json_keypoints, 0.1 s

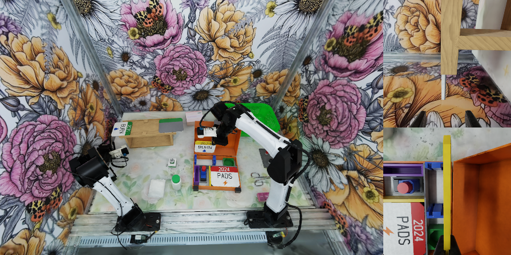R 316 -59 199, 6 29 -96, 100 -6 4, 4. L 390 509 126, 100 2 -3, -3 -3 -100, 41. Camera -155 65 881, 65 -2 -76, -2 -100 0
{"right": {"points": [308.4, -93.9, 313.9, 303.4, -58.5, 198.7, 327.8, -60.1, 199.8]}, "left": {"points": [269.8, 506.7, 129.5, 388.8, 508.2, 95.3, 390.7, 510.3, 156.1]}}

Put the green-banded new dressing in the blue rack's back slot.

{"right": {"points": [281.7, -98.9, 313.7, 279.4, -63.0, 198.8, 299.4, -64.2, 199.7]}, "left": {"points": [269.8, 506.6, 129.5, 388.8, 508.0, 94.8, 390.7, 510.2, 156.7]}}
